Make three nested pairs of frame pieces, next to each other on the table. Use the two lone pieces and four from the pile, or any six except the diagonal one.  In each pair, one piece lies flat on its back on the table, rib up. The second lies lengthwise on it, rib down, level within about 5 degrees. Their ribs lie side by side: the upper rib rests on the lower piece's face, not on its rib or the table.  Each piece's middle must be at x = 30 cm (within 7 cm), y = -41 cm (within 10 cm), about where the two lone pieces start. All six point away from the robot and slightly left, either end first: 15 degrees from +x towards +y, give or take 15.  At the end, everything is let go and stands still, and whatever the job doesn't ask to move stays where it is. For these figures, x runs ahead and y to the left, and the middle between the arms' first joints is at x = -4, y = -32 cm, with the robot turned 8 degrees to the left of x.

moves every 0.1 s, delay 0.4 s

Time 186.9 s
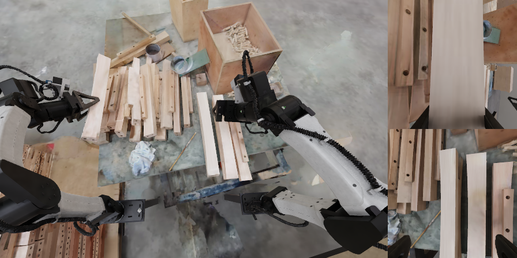C569 R531633319467584542594531513093 L418637327559559555561423517049

R491491496493499508500 L530464495510499501490
R490491496493499508500 L530462497511499500490
R489490497492499509500 L530463498512498501490
R487488498492499510500 L537465496511497502490
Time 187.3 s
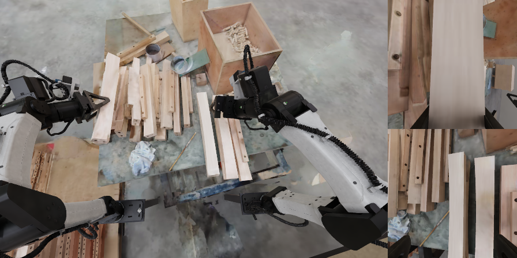C569 R528630320462583541592537513093 L429633324559560554563424516049

R490491497492499508500 L530465497512498501490
R490491496492499508500 L529463500513498500490
R489491497492499509500 L528465502513496500490
R486489498493498510500 L534466501513496501490
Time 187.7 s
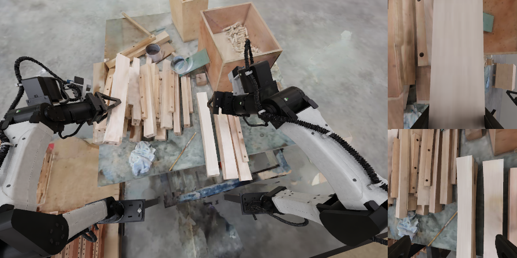C569 R525627322457580541590542513093 L441631322559561553564425516049

R489492496493498508500 L528465501514498500490
R488491498493498509500 L527463502515497500490
R486489499494498510500 L527463504515495500490
R483487501494498511500 L534463504516494501490
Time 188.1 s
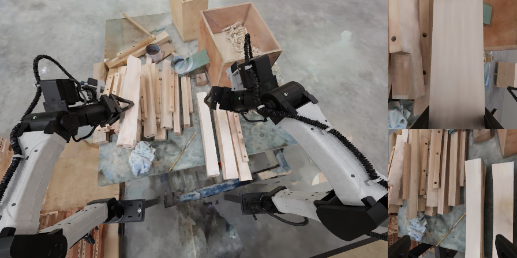C569 R522624323452578539587547512093 L452630319558563552565426516049

R487489500494498509500 L527462504516496499490
R485488501495498510500 L525462507516495498490
R483488502495498510500 L525462509517493497490
R480488503495498511500 L533463509517493498490
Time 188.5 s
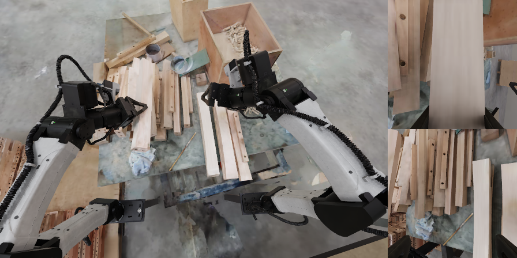C569 R520623324449577538585551511093 L462630317557564551567428516049

R483489502496497510500 L528462508517496496490
R482490502496497511500 L526463511516494495490
R481491502497497511500 L524466515516493495490
R479491504497497511500 L526468515516492495490
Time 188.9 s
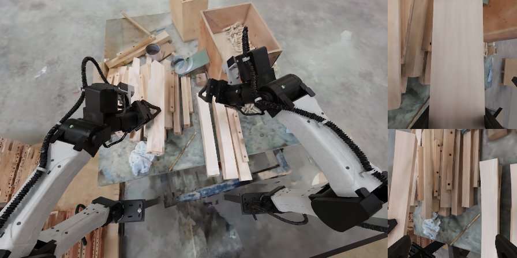C569 R517621326444575536582557509093 L475631314555567550571431515049

R481491503497497510500 L526469515515494495490
R479494503497497509500 L521469517514494494490
R478495502497496509500 L515469519514493494490
R478495502498496509500 L513466519515493493490
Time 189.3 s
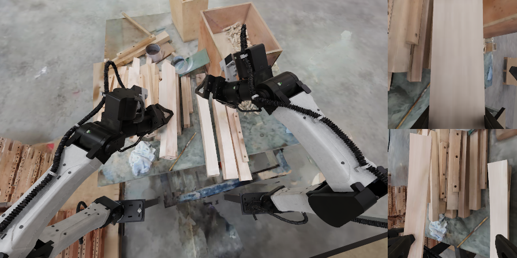C569 R514620327441572536579561508093 L483630312554566552572431513049

R480495501498496508500 L513463518516494492490
R483494500498496508500 L511462518515495492490
R484497499497496507500 L508463519515495492490
R484499499497496506500 L505464519514495492490
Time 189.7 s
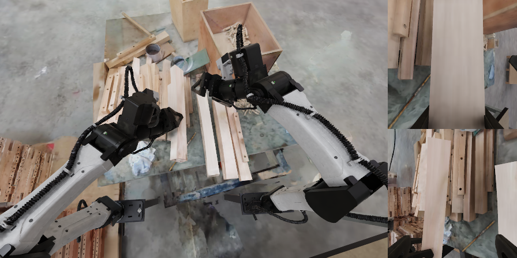C569 R510621330438570535576564507093 L490633311553568551573433513049

R484501499497496505500 L505463518514495492490
R485501497497496505500 L505462517514495492490
R487500497497496504500 L505463517514496492490
R489499497497497504500 L504463517513496492490
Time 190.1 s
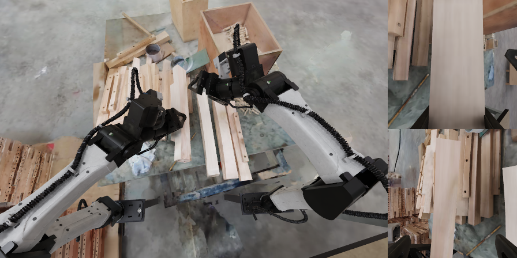C569 R508621331436568536574567508093 L492633311552567552573433512049

R490500496497497504500 L504463517514496492490
R491499496497497504500 L504463517513496492490
R492499496497497503500 L503463517514496492490
R493500495497497503500 L503463517514496492490
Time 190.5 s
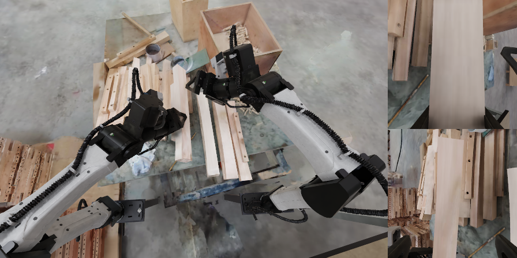C569 R506622332435567536574567508093 L493633311552567553573433512049

R493500495496496503500 L504463517514496492490
R493500495496496503500 L503463517513496492490
R493500495496497503500 L503463516513496492490
R493500495496497503500 L503463516513496492490
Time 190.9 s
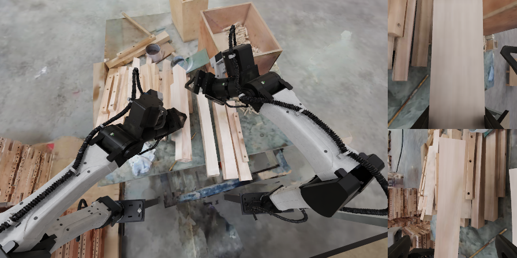C569 R505622332434566536573568508093 L493633311552567553573433512049

R493499495497497503500 L503463516513496492490
R493500495497496503500 L503463516513496493490
R493500495497496503500 L503463516513496493490
R493500495497497503500 L503464516513496493490
R493500495497497503500 L504464515513497492490
R493500495497497503500 L504464514512497492490
R494500494496496503500 L504465514512497492490
R494500494496496503500 L504466513512497493490
R494500495497497502500 L504466513512498493490
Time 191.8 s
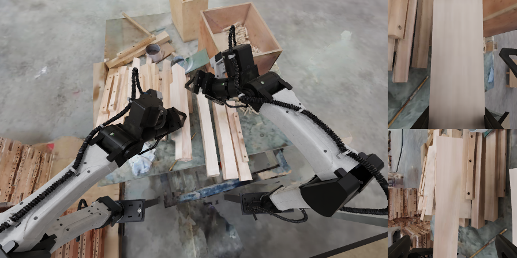C569 R505622332434566536573568508093 L492633312551566554573433513049

R495501495497497502500 L504466513512498493490
R495501496497497502500 L504466513512498493490
R495501496497497502500 L504466513512498493490
R495501496497497502500 L504465513512498493490
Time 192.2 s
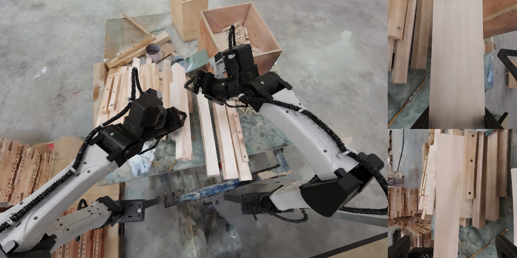C569 R505621332434566535572568509093 L493633312552566555573433513049

R495501496497497502500 L504466513512498493490
R495500496497497502500 L504466513512498493490
R496500496497498502500 L504466513512498493490
R498498497 L504466513512498493490
R499497497 L504466513512498493490
R499497498 L504467512511498493490
R499497498 L503470510510498494490
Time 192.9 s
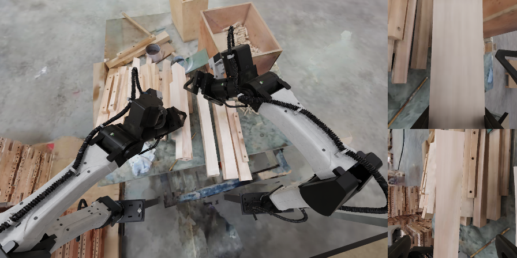C569 R504622331433566533572569509093 L493632312552566555573433513049

R499497498 L502474507508499495490
R499497498 L501476505507499496490
R499497498 L501477504506499496490
R500497498 L501477504506499496490
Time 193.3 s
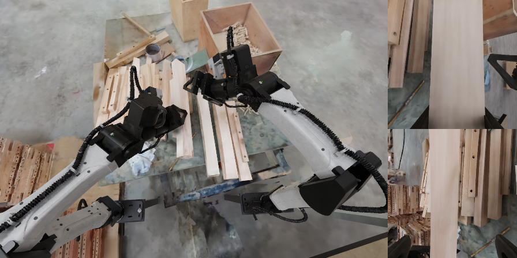C569 R504622331432566533571569509093 L493630314552562558571431510049

R500498499 L501478504506499496490
L502478503506500496490
L502478503506500496490
L502477503506500496490
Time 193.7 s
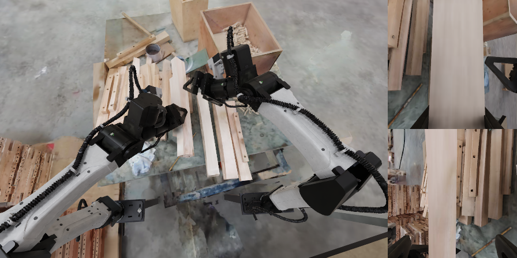C569 R504622331432565532571570509093 L493630314552562559571430510049

R499499500 L502478503505500496490
R498499500 L502477503505500496490
R494499502499502501500 L502478503506500496490
R490500503 L501479503505500496490
R485503506500503501500 L501480503505500496490
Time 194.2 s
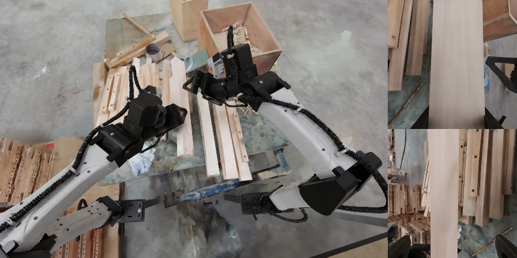C569 R503621331431565532571570509093 L493630314552562559571430510049

R482505510501503502500 L501481502505500496490
R482510513502503501500 L502481502505500496490
R482512517503504501500 L502480502505500496490
R484511518504504500500 L501480503505500496490
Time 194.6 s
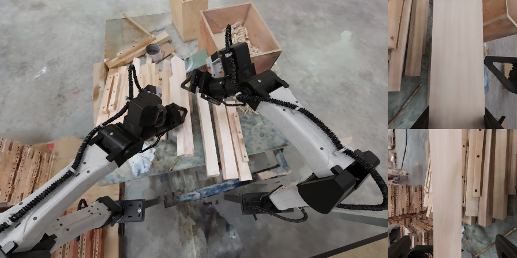C569 R501621331430565532570571508094 L493629314552561559571430510049

R485509518504504500500 L501480502505500496490
R489504517505504500460 L501481502505500496490
R492501516506504500460 L501481502505500496490
R496498513505503500460 L501481502505500496490
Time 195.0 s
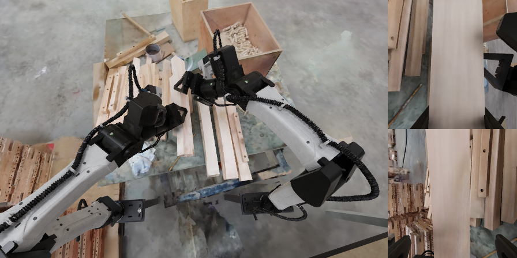C569 R495625332429565529569572506094 L493629314552561559571430510049

R498497511505503500460 L501480502505500496490
R500497510505503500460 L501480502505500496490
R500498510505503500461 L502481502505500496490
R500498510505503500461 L502481502505500496490
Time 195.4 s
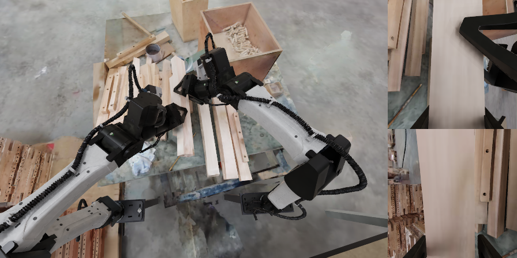C569 R491629334429565529569572506045 L493629314552561559571430510049

R500498509505503500461 L501482502504500496490
R500498509504503500490 L501483502504500497490
R501498510504503500490 L501484501504500497490
R501498510505503500490 L501487500503500497523
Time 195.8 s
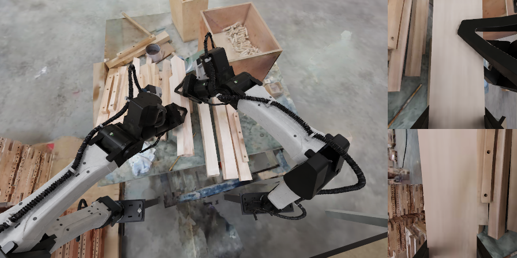C569 R491628334429564529569573506040 L493629315552561560571430510049

R501498510505504500490 L500489500502500498523
R501498510505504499490 L496487496502500498521
R500495508505503500490 L490495489
R507496507505502498490 L482488480498500502500
R513496506505502496490 L476482471497501503500
R526498503506502491490 L468481467496503506500
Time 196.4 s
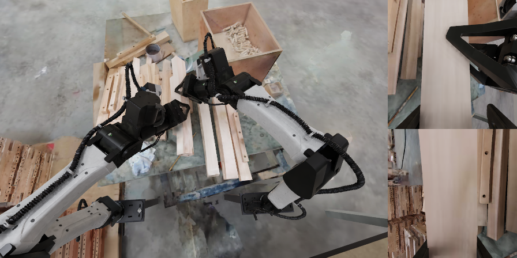C569 R491629335430565530569572505040 L494626315553558562569428507070

R537499500507502487490 L464484467495503509500
R540496499507501487490 L463505468490504513500
R548493497508502486490 L461525468485505518500
R554489493509501485490 L457533468483506520500
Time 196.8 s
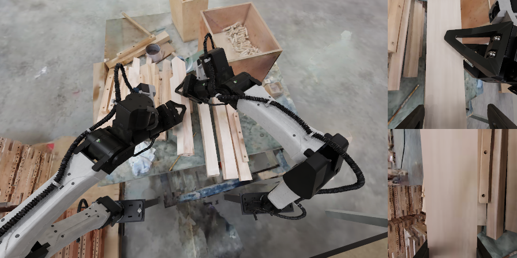C569 R492631334432568529572570505040 L489616311554552566567426503071

R557486489509501484490 L454531467483507521500
R544483491509500488490 L467529469484507516500
R543487491509500487490 L469528468484508516500
R546494490508500486490 L466531468483508516500
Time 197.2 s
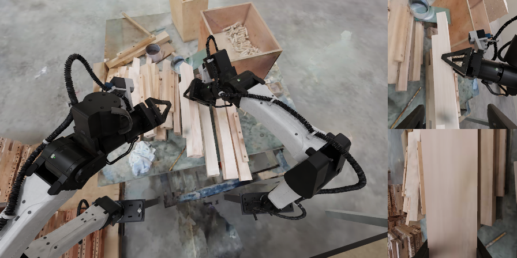C569 R502636334443577529581558505040 L478607307550553569572431501071

R553498487507500483490 L457530469483508517500
R545494491507501487490 L468528470484508513500
R545494491507501486490 L472527468484509512500
R547497489508500485490 L472528468483510512500
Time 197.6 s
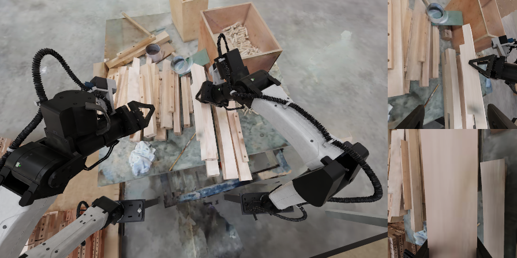C569 R513635331452582531588548508040 L466606304543560568580440502071

R553501487507500482490 L465527468483509513500
R557506486507501480490 L470526469484509511500
R557508487507501480490 L480527470483510508500
R555510487507501480490 L488528471483510506500
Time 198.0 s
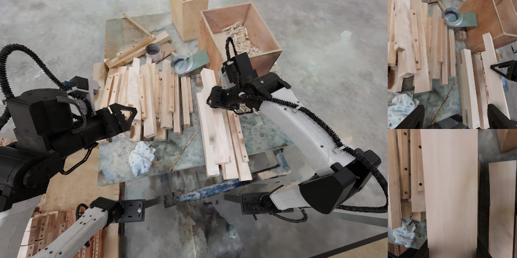C569 R523638329463587532593536509040 L454606301536565567586450502071

R550515489507500481490 L495526474483509503500
R544516491507500483490 L502527476483508500500
R538515494508500485490 L506526479483507498500
R530507501509501489490 L506526480483505497500
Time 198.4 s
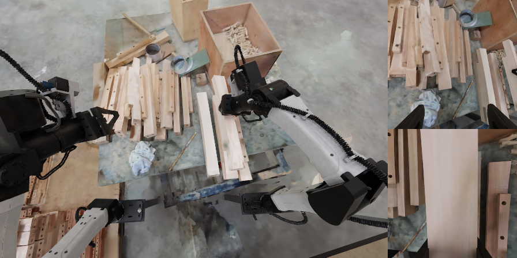C569 R537643324477592533597520510040 L442605299528569567592461502071

R523502505510501492490 L506525481483504497500
R519500507511501494490 L506525482483504496500
R517501505510501495490 L506525483484503496500
R517501504509502495490 L506525483484503496500
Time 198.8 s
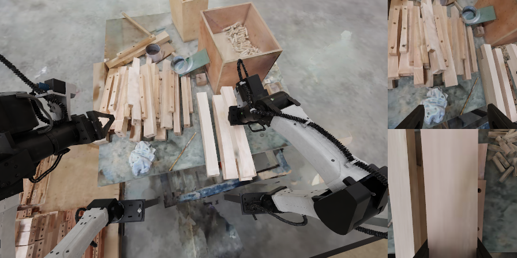C569 R546652319490595530599507512040 L441606298528571565593464499071

R516499505508502496490 L506525483483503496500
R515497506509502496490 L506525483483503496500
R514494505508502496490 L506525483484503496500
R514495504508502496490 L506525483484503496500
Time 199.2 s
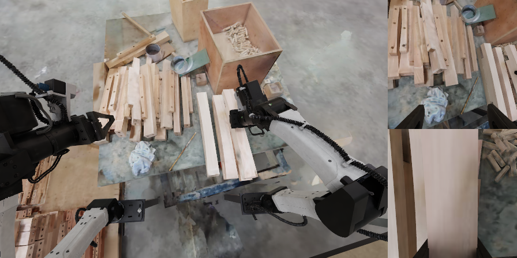C569 R548656319492594532599504513040 L441605297528571565593465498071

R514497504507502496490 L506526483484503496500
R514498503507502496490 L506525483484503496500
R514498502506502496490 L506525483484503496500
R514497501505502496490 L506526483484503496500
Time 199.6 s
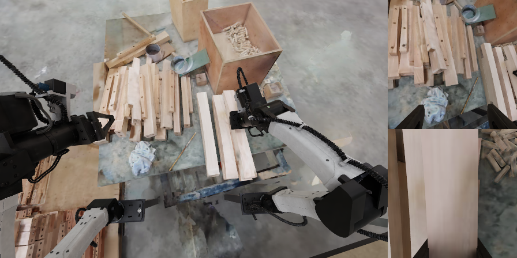C569 R548658320492594533599504513040 L441605297528571565594465498071

R514496500505502496490 L506525483484503496500
R514497500505502496490 L506525483483503496500
R514497500505502496490 L506525483483503496500
R514496500504502496490 L506525483484503496500
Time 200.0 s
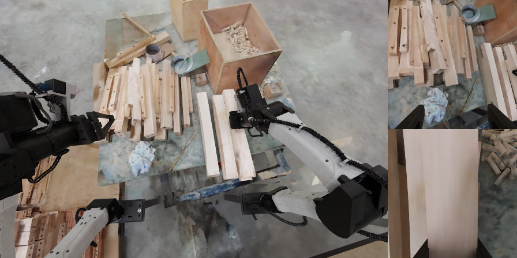C569 R548658321492593535599504513040 L441605297528571565594465498071

R514496500504502496490 L506525483484503496500
R514496500504502496490 L506526483484503496500
R514496500504502496490 L506526483484503496500
R514496500504502495490 L506525483484503496500
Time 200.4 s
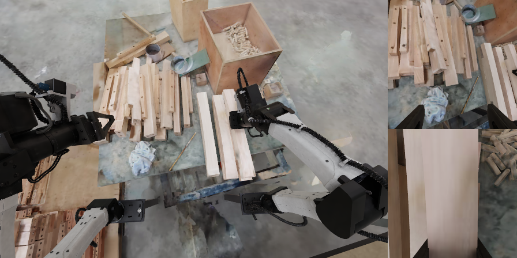C569 R548659321491593536599504513040 L441605297528571565594465498071

R514496500504502496490 L506526483484503496500
R514496500504502496490 L506526483484502495500
R512496500504502496490 L506525483484502495500
R510494501504501497490 L506526483483502496500
R509493501504501497490 L506525483484502496500
R509492501504501497490 L506525483484502496500
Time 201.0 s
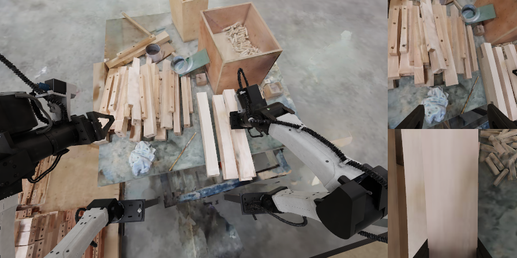C569 R549659321493593536599503512040 L441605297528571565594465498071

R509492501504501498490 L506526483484502496500
R509492501504501498490 L506526483484502496500
R508492501504501498490 L506525483484502496500
R508493501504501498490 L506526483484502496500
R508492501504501498490 L506526483484502496500
R508492501504501498490 L506526483484502496500
R508493501504501498490 L506526483483502496500
R508492501504501498490 L506525483484502496500
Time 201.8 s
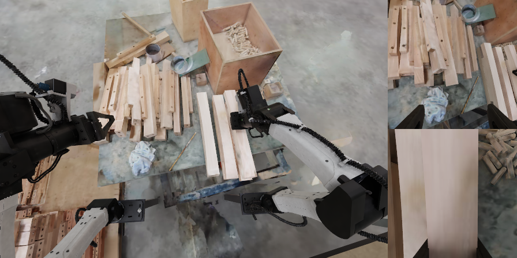C569 R550659321493593536599502512040 L441605297528571565594465498071

R508493501504501498490 L506525484484502496500
R508493501504501498490 L505524484485502496500
R508493501504501498490 L505523485485502496500
R508492501504501498490 L505523485485502496500
R508492501504501498490 L505523485485502496500
R507493501504501498490 L504523485485502496500
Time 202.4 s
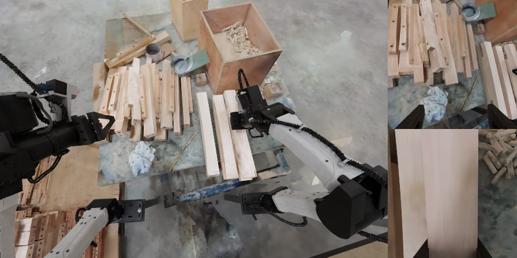C569 R550659321493593536599502512040 L441606297529571564593464498071

R506495501503501498490 L504523485485502497500
R506496501503501498490 L504523485486502497500
R506496501503501498490 L505522485486502497500
R506496501503501498490 L505522485486502497500
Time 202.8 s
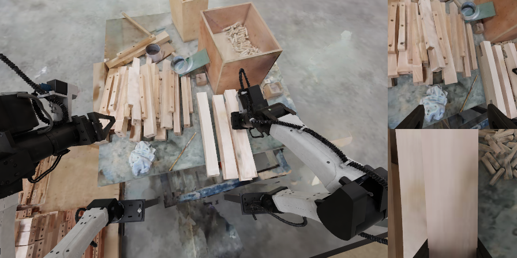C569 R550659321493593537599502512040 L441606297529572563593464498071

R506496501503501498490 L505522485486502497500
R506498501503501498490 L505522485486502497500
R505500501503501499490 L505522485486502497500
R504506503 L504521486487502497500
R504511504 L503518487489501498500
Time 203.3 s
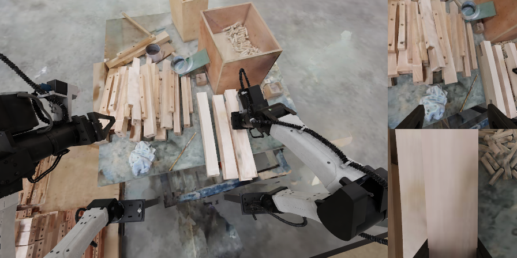C569 R550659321494593537599502512040 L441606297529572563593464498071

R503515505 L502514489492501499500
R503518506502501500490 L501512491493500499500
R502518507 L501511492494500499500
R502519507 L501511492494500499500
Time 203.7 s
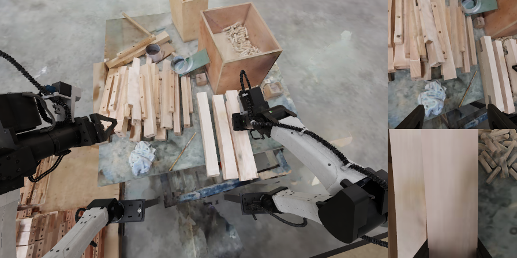C569 R552661320495593538599500512040 L442609295532575558592462499071

R504519507 L500511492494500499500
R505520506 L500510492494500499500
R505519505 L500510492494500500500
R505519505 L500510492494500500500
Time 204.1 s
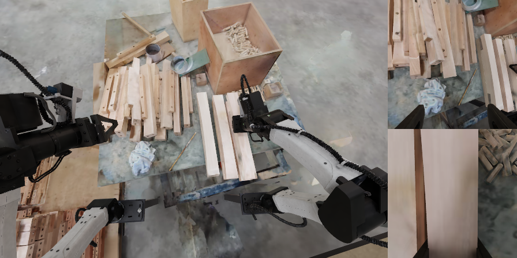C569 R553665320495592539599501511040 L442609295532575558592462499071

R505517504499500499517 L500510492494500500500
R504516502498500499517 L500510493494500500500
R503512501498500499516 L500510493494500500500
R502511498496500498500 L500510493494500500500
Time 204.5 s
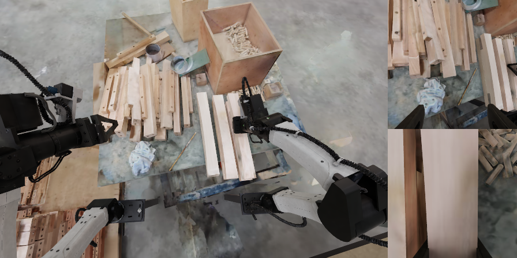C569 R554668321495591541599501511040 L442609295532575557592461499071

R502503496495499498500 L500509493495500500500
R502495496495499498500 L500509493495500500500
R504479495495500498500 L500508494495500500500
R505464496496500499500 L500508494496500500500
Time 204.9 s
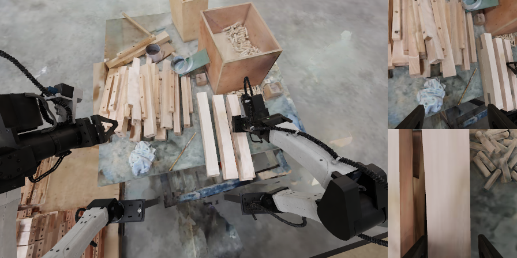C569 R555668323494590543599501510056 L442609295532576557592461499071

R515453492496500499500 L500508495496500500500
R523450486496500499500 L500507495496500500500
R537457477493499498500 L500507495496500500500
R544464471491498499500 L500507495496500500500
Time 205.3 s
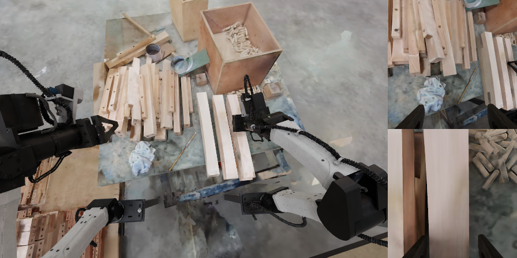C569 R555663323495590543599501510056 L442610294532576556592461500071

R541476472490496499500 L500507495496500500500
R529486475491495501500 L500507495497500500500
R516493479491493502500 L500507496497500500500
R509496483492493503500 L500506496
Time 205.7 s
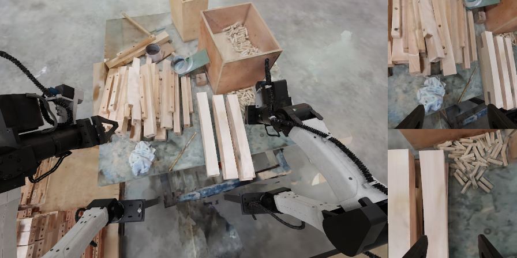C569 R567645323499588547600499506056 L442610294532576556592461500071

R505494487494494503500 L500504496
R500495490496495503500 L500504496
R499495492496495504500 L500504496
R499495493496496504500 L500504496
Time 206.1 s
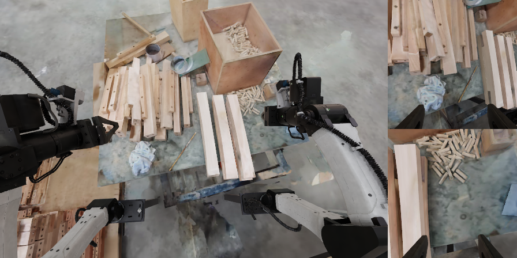C569 R578641318501590544600497505056 L442611294532577555592461500071

R500495494496497504500 L500504496
R500495494497497504500 L500504496
R500496494497497504500 L500503497
R500496494497497504500 L500501498
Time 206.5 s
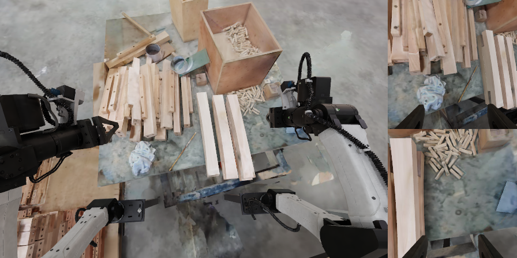C569 R581639317500591542600496508056 L442611294532577555592461500071

R497495495497497504500
R494496496497497504500
R493497496497497504500
R493499496497497505500
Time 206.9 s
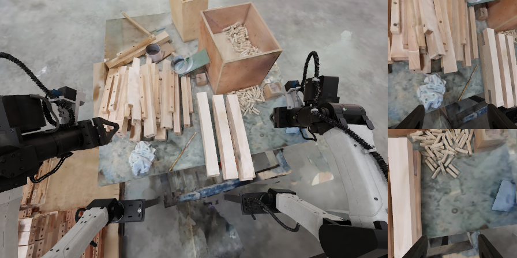C569 R583638316500591542600496508056 L442612293532578554592461501071

R493499496497498505500
R493499496497498505500
R492499496497498504500
R492499496497498504500
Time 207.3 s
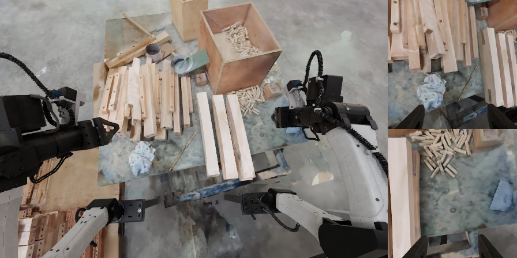C569 R584637316500591542600496508056 L442612293532578554592461501071

R492499497497498504500
R492499497497498504500
R492499497497498504500
R492499497497498504500
R492499497497498504500
R493500497498498504500
R495502498497499503500
R497503499498499502500
